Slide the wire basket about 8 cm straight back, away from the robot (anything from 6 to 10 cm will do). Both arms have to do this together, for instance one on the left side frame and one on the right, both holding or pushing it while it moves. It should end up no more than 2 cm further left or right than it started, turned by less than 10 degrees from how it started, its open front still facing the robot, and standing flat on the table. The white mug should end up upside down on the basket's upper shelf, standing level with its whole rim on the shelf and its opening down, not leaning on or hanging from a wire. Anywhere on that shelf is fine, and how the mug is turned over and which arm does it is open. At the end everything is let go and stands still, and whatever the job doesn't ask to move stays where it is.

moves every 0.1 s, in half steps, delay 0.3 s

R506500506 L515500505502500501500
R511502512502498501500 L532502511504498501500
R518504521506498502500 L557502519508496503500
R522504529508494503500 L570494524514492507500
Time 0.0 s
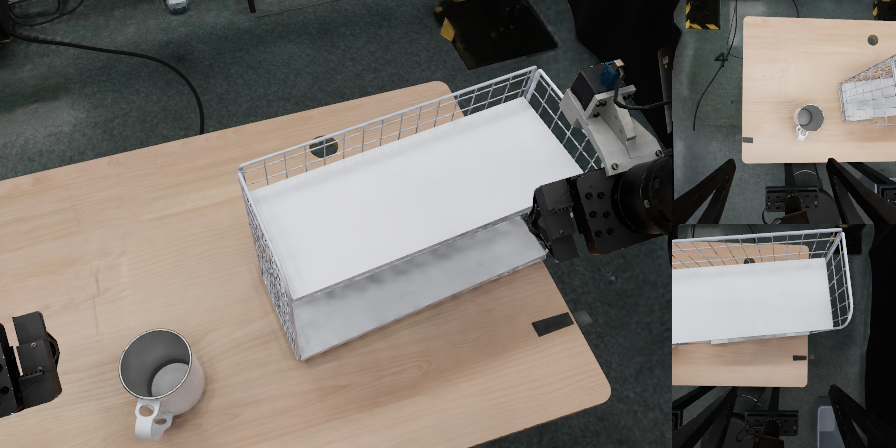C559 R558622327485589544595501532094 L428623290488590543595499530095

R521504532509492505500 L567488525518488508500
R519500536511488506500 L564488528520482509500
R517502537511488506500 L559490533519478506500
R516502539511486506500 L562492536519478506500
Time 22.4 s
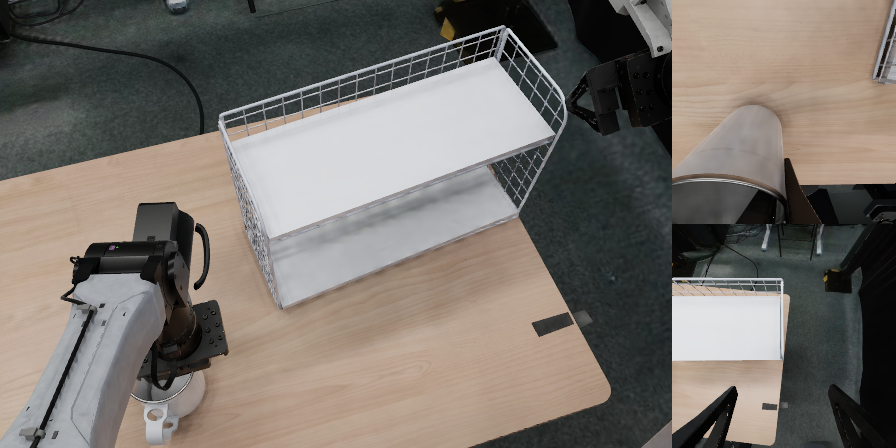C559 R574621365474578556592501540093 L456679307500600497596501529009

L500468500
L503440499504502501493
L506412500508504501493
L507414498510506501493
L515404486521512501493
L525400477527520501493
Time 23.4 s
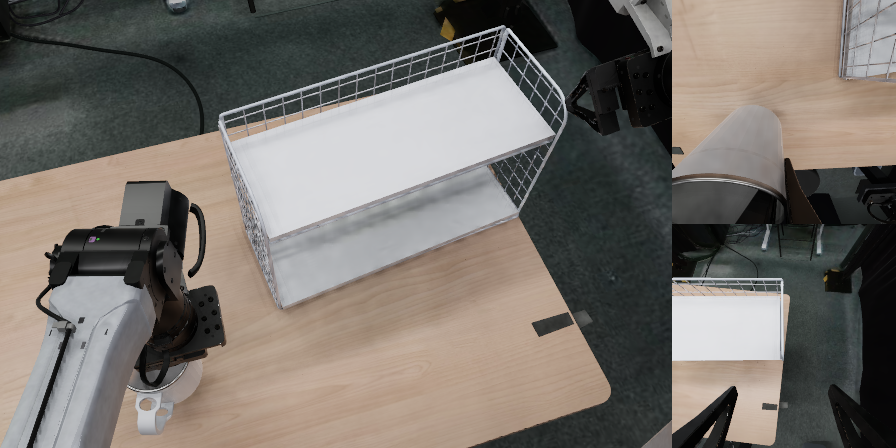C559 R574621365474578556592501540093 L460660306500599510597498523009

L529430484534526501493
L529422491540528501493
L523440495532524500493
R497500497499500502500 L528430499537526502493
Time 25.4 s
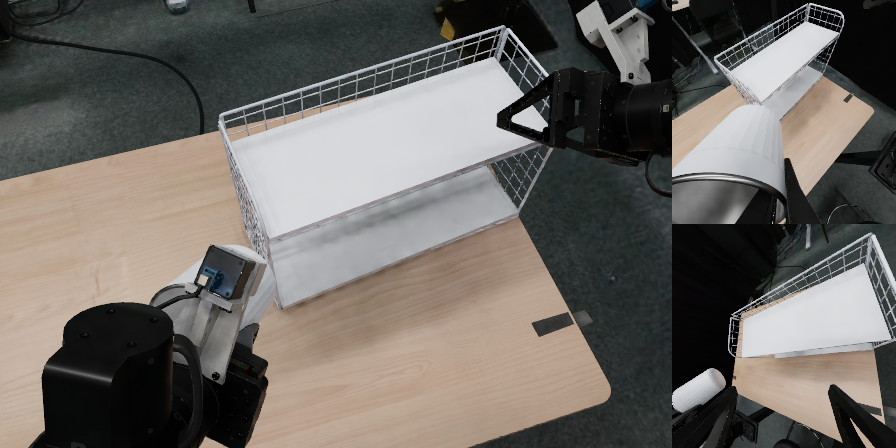C559 R545614346432560542572564527093 L483622299531559574590508456009

R411452440483498562500 L536400542581540498493
R412448442486498561500 L540400539583542499493
R415448446486498559500 L540400537583542499493
R439450462491498545500 L531406527572532499493
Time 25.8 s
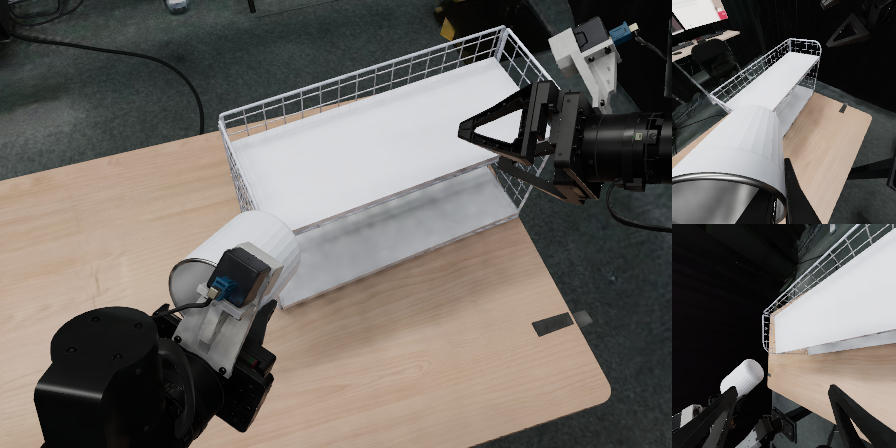C559 R531612337418544537552583517093 L486620304543543579583516446009

R449450470492498542500 L526410522568528500493
R456456474493498538500 L524412517565526501493
R454468467493498533500 L522418516563526502493
R462468470497498528500 L517426512556522502493
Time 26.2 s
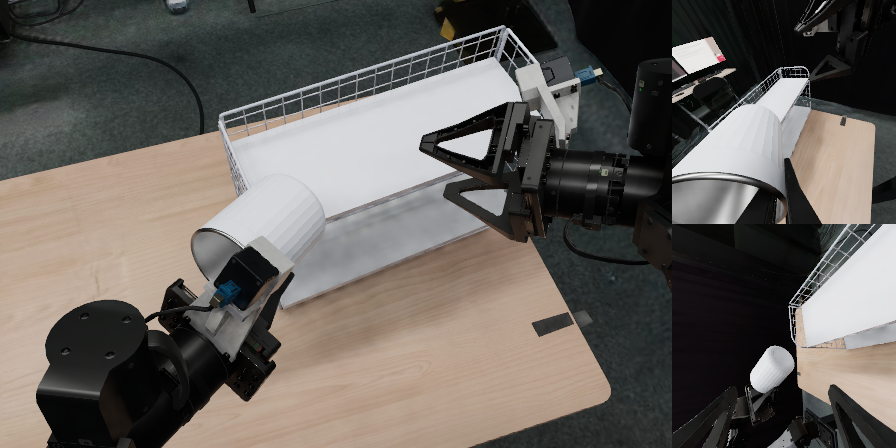C559 R521607331411526536532594510093 L490617309555525579575526439009

R470466475500500525500 L516428508554520502493
R477470481501502522500 L513430505552518501493
R481476483501502517500 L513432505550516502493
R482480483501502515500 L510436501547516504493
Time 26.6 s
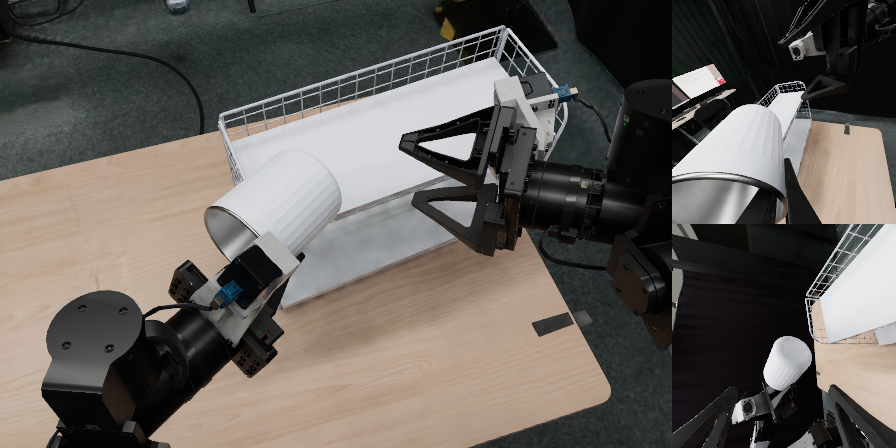C559 R514605327407515533518598505093 L492615313562514577570534437009

R485482482501502515500 L510438501546514503493
R487486483501502511500 L507442498544512502493
R490486486501502509500 L508446496542512502493
R491488489504502508500 L507446498541512503493
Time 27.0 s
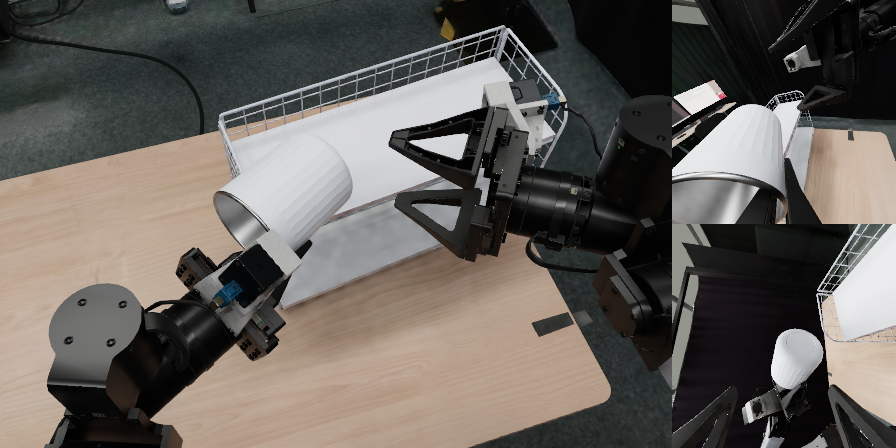C559 R511603325406509533511599503093 L494613315567507574566539436009

R495492490504502506500 L504448495539508503493
R498494489 L503448492535506503493
R499494489 L500448487533504503493
R498496489 L499450489528504503493
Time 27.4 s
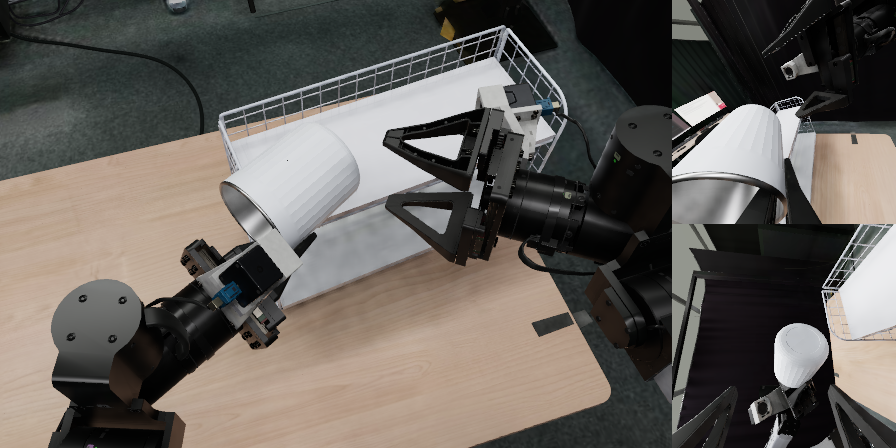C559 R510602324406507534508600502093 L495613316570502571564543436009

R498496489 L499454489527502503493
R499496489 L499456491527502503493
R500498494 L499458491525500502493
L498464493520500503493
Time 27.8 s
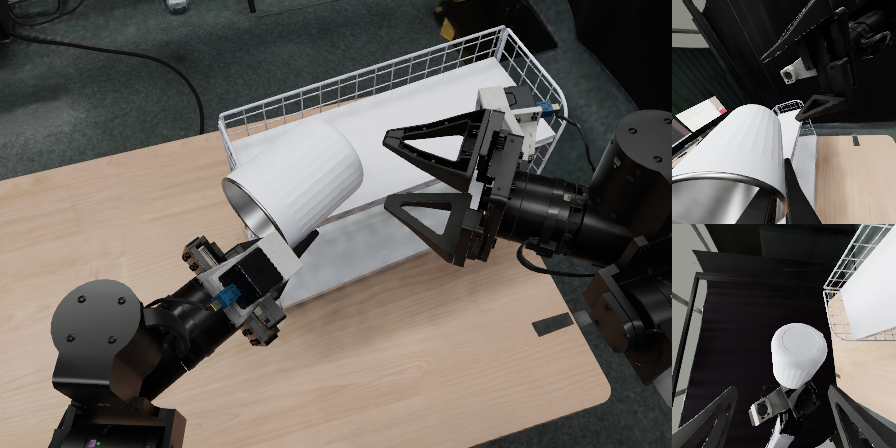C559 R510602324406506534507600503093 L495611316571500570563545436009

L500474494515500501493
L500480494508500501493
L499486496
L499492497
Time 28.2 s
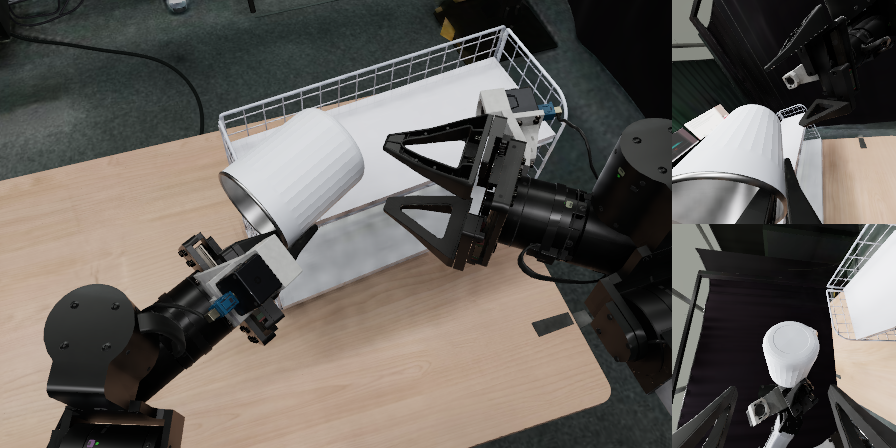C559 R510601323406505534506600504093 L495608315572494569562551440009

hold
hold
hold
R490500503
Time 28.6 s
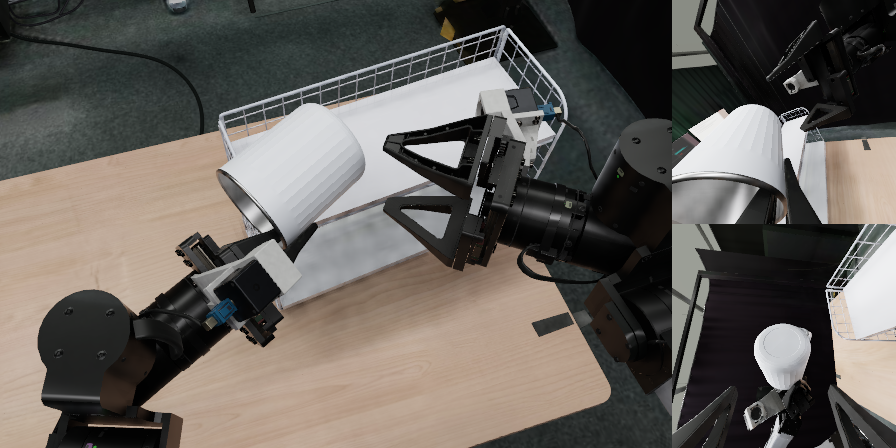C559 R510601323406505534506600504093 L495606315572493569562552441009

R479500506501500498500
R457500515503500497500
R445498524504502495500
R456490525508504496500
R466480524511508499500
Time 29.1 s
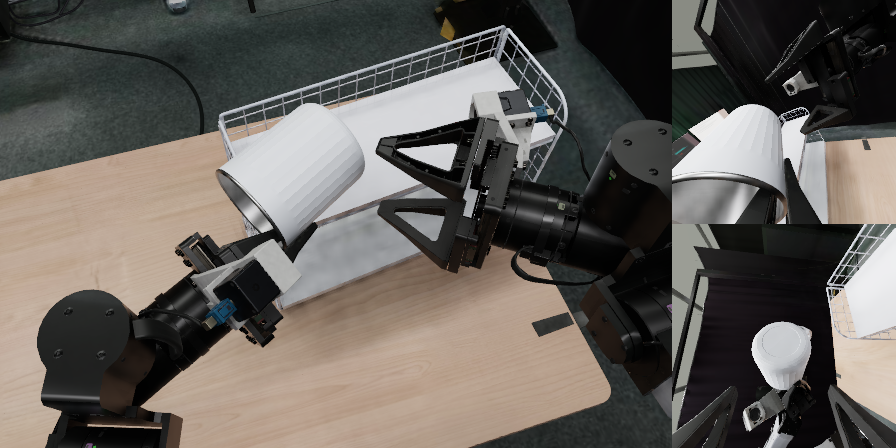C559 R507603322406506533507600503093 L495606315572493569562553441009

R473474524512508502500
R471476522510506501500
R473480523508504501500
R478482520508504501500
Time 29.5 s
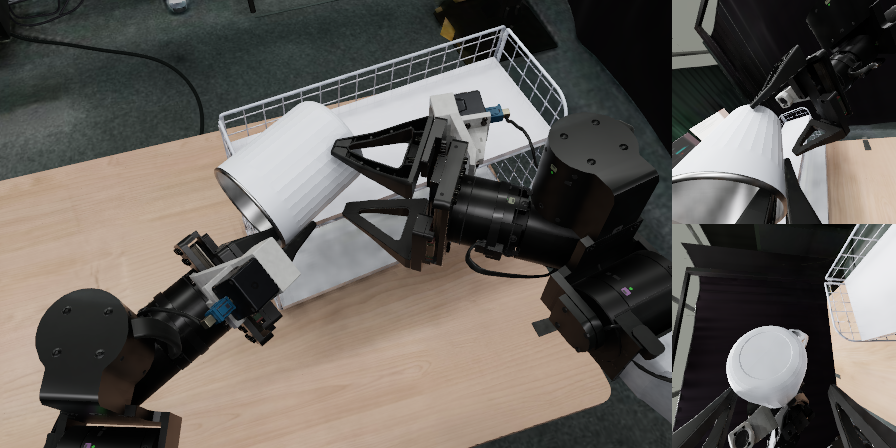C559 R499605324406508533509600502093 L495606315572493569562552441009

R482484517508504501500
R482484515506502500500
R484484516506502500500 L503498499
R484486516 L503498499
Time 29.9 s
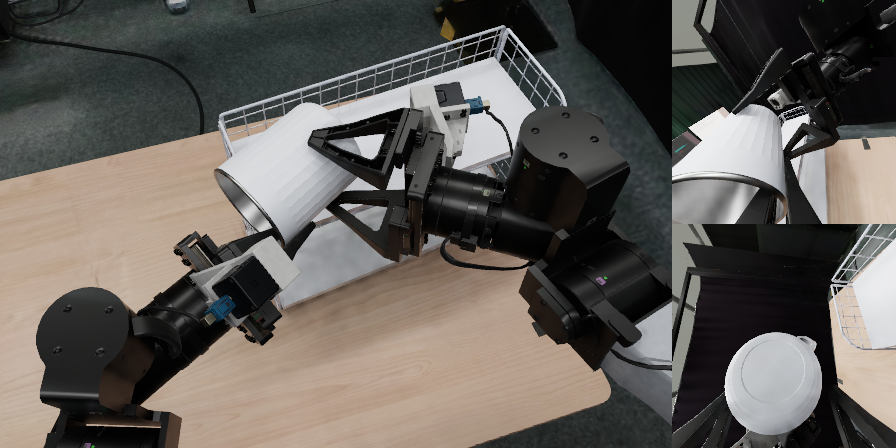C559 R495604327406508534509600503094 L494607315571494570562552441009

R487486513506502500500
R490486509
R496486507
R497486508
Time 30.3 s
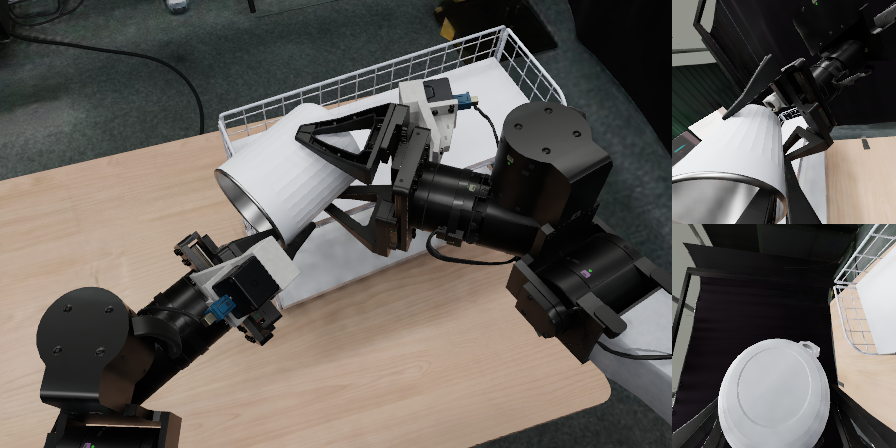C559 R493604328406508534509599504094 L495607315572494570562552441009

R497486508
R497486508
R498488506504500499460
R499492502502500501460
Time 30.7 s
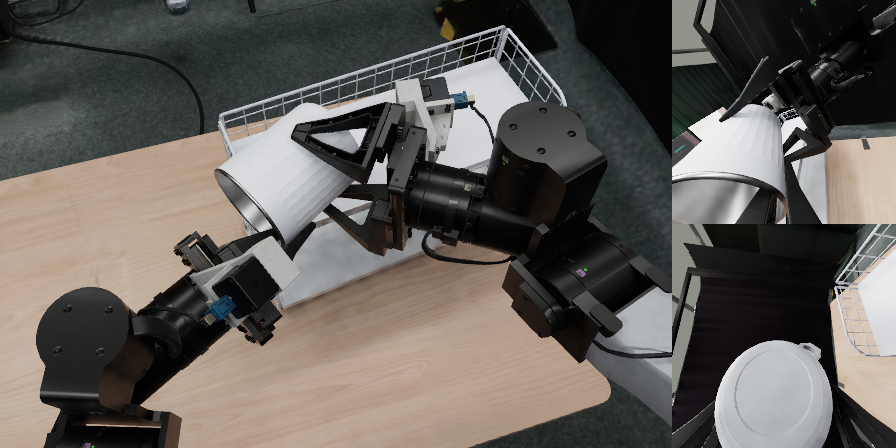C559 R492604328406507534509599504094 L495606315572494570562552441009

R500502500501500498460
R500506500498500499460 L500504500
R501506503498500499460 L499504502
R501506503 L500504500
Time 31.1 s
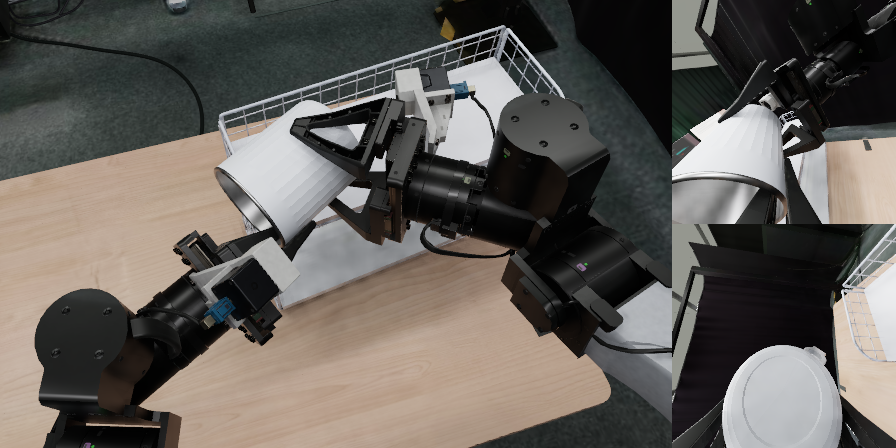C559 R492602329406506535509599507083 L495606315572493569562553442009

R500506500 L500504500
R500504500 L500504500
R500504500 L500504500
R500504500 L500504500
R500504500
R500504500 L500504500
R500504500 L500504500
R500504500
R500504500
R500504500
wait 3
L500502500500500500535
L500502500500500500535
L500502500500500500525
R503488499
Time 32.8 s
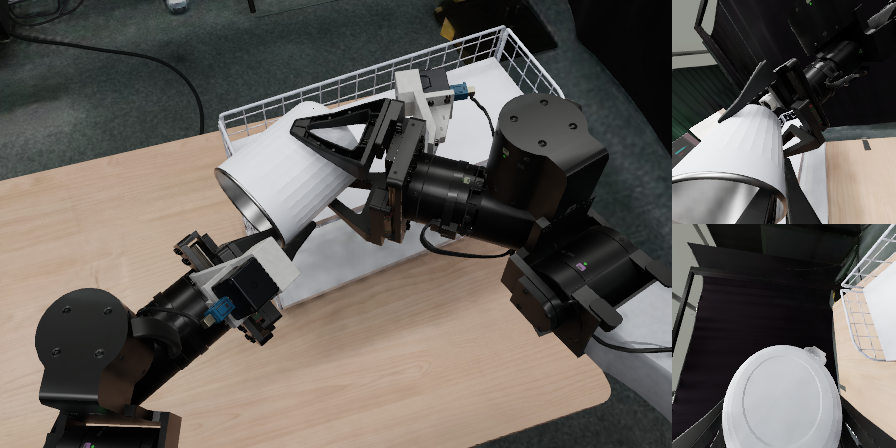C559 R492603329406507535509599505083 L495606315572493569562552441017

R503482499507500504490 L499504502
R503480499507500504490
R503482499507500504490 L490504492
R503482499507500504490 L479506482
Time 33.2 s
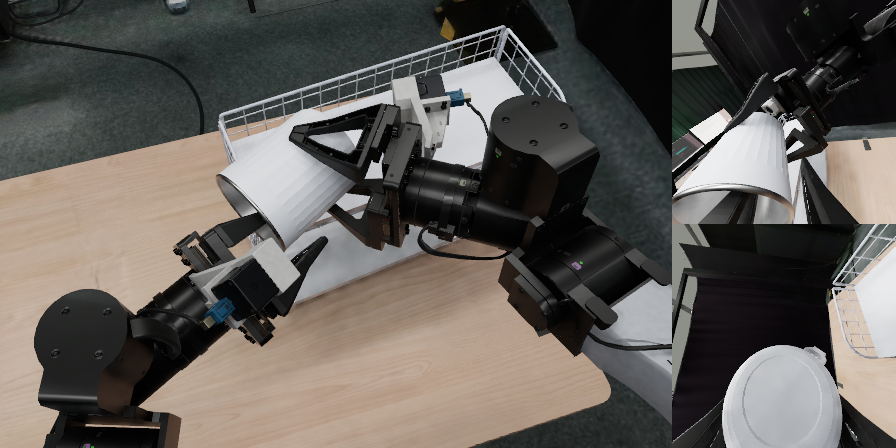C559 R492605329407509534511599503082 L495606315572493569562553441042

R503484499508500503490 L460508463
R503488499506500500490 L443516449
R503492499 L453520452
R508498507509502492490 L450522455492502497500
R512502515511504485490 L445526458491500497500
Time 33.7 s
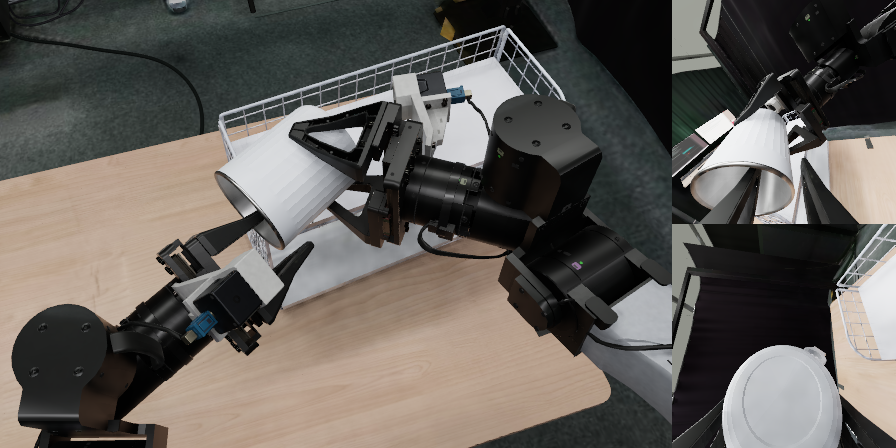C559 R492604329406508535510599505082 L488605311570491571563555445042

R514504520513504481490 L439528462489496496500
R521512531518506472490 L446522467491496495500
R524524540521508463490 L452520473491498495500
R528540548524508455490 L470522483489500494500
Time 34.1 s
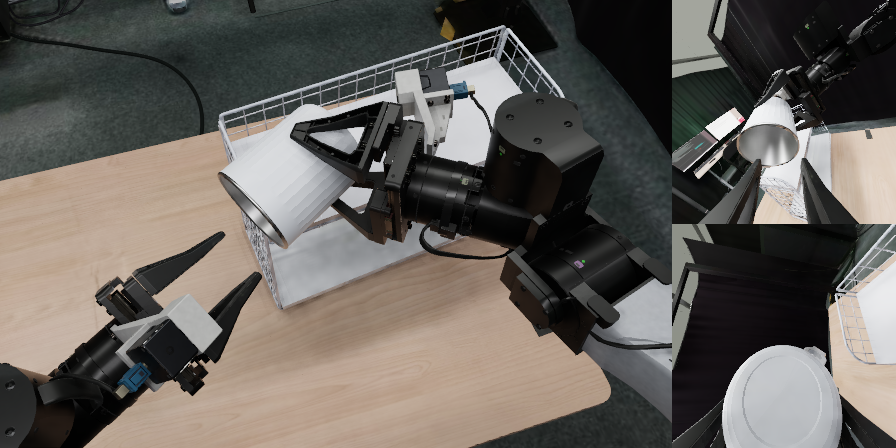C559 R493603330407509536514598511082 L478605304566491574565556449042

R529550550523510451490 L486520491489504494500
R531554551524510449490 L502518494491506495500
R532552549524510449490 L501518496491504495500
R534550550524510449490 L498518499491502495500
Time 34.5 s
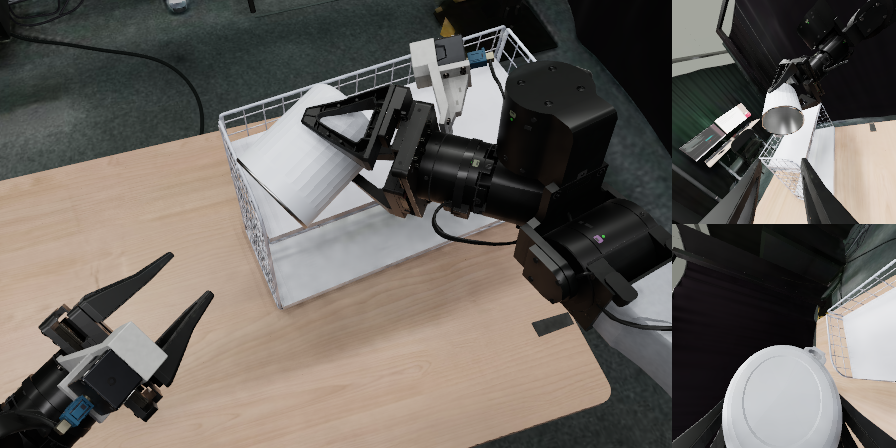C559 R498604337412520543533591526082 L472606301565491576566556450042

R536548550526510450490 L498518499491502495500
R536546550526510448490 L497516501491502495500
R538546551526510448490 L497510501495500496500
R538542551526510448490 L499506502
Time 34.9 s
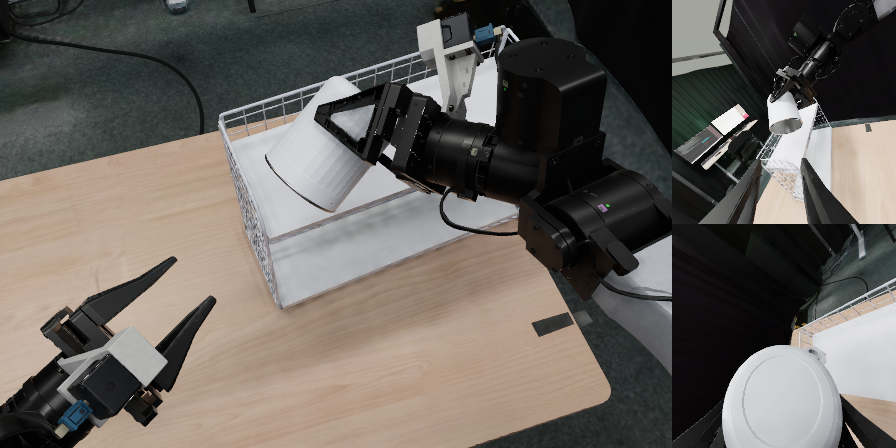C559 R502609344419530550551578535082 L472607300566492575566555449042

R539542552526510450490 L499506504
R539540553526510450490 L499502502
R539540553528510450490
R539538553528512450490
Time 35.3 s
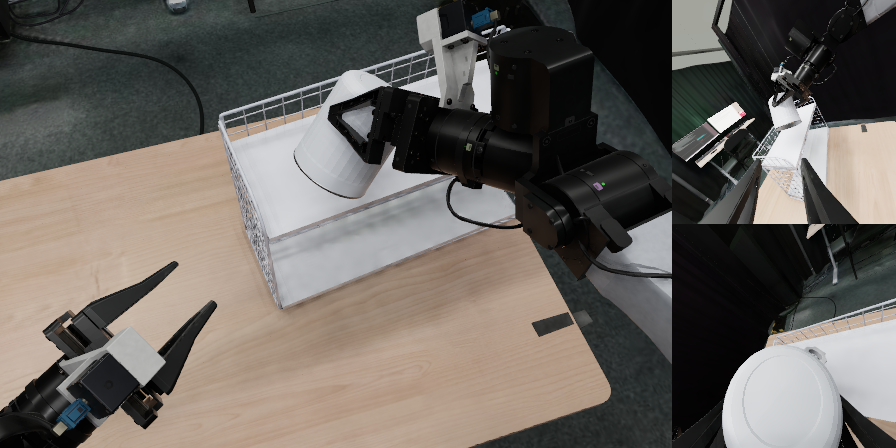C559 R507613351430539559569558543082 L472608300566492575566553447042

R537534553527512452490
R530526542519510462490
R527524539517508468490
R524520536516506472490
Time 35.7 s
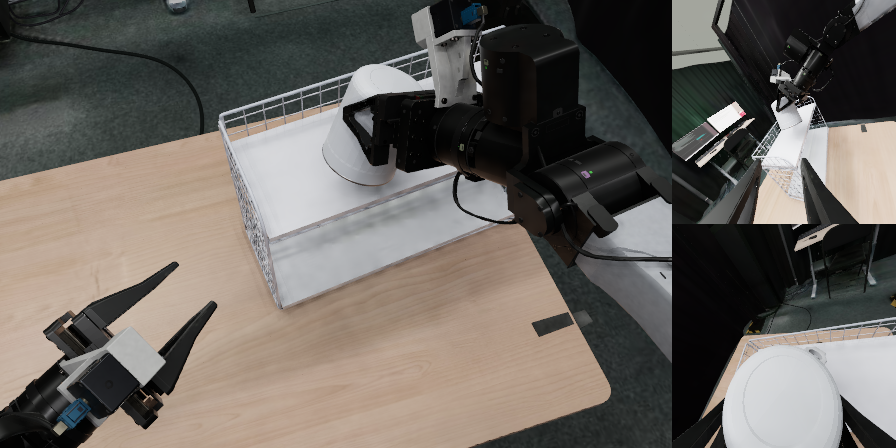C559 R512618357442545568582534547082 L472608300566492575566553447042

R522520535515506475490
R519522532512506479490
R514526526506506483490
R513528523505506485490
